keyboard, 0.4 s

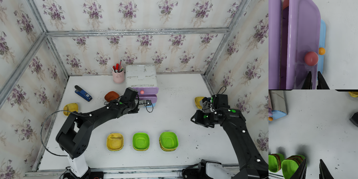R 332 726 384, -26 88 40, 93 35 -15, 27. L 14 763 521, 34 71 61, 13 61 -78, 12. Camera 877, 0 77 64, 100 0 0

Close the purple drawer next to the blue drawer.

L> a1 r2 w18 q1 x1
